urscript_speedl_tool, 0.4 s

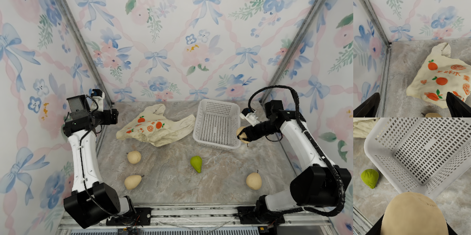R 330 667 435, -44 85 28, 82 26 51, 55. L -333 556 489, 0 60 80, 100 2 -2, 91. Camera 865, -1 77 64, 100 1 0

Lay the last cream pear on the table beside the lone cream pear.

speedl(in_tool([-0.190, 0.094, 0.066, -0.20, 0.12, 0.36]), a=5) # right
rq_move(118) # right
speedl(in_tool([0.000, 0.000, 0.000, 0.00, 0.00, 0.00]), a=5) # left
rq_move(0) # left
